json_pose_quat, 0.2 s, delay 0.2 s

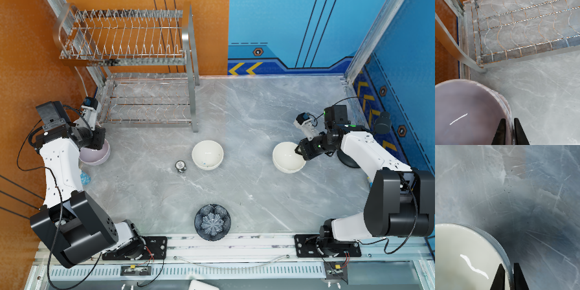R 310 -252 80, 33 35 -88, 48 -86 -16, 9. L 327 425 179, 64 -1 -77, -18 -97 -14, 8. Camera -134 35 862, 51 0 -86, -1 -100 -1
{"right": {"position": [0.310, -0.252, 0.080], "rotation": [0.133, -0.942, -0.226, -0.208], "gripper": 0.009}, "left": {"position": [0.327, 0.425, 0.179], "rotation": [0.033, -0.934, 0.109, -0.340], "gripper": 0.008}}

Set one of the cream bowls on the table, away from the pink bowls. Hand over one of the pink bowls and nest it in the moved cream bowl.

{"right": {"position": [0.318, -0.250, 0.051], "rotation": [0.124, -0.947, -0.227, -0.191], "gripper": 0.000}, "left": {"position": [0.302, 0.353, 0.181], "rotation": [-0.010, -0.913, 0.225, -0.340], "gripper": 0.000}}
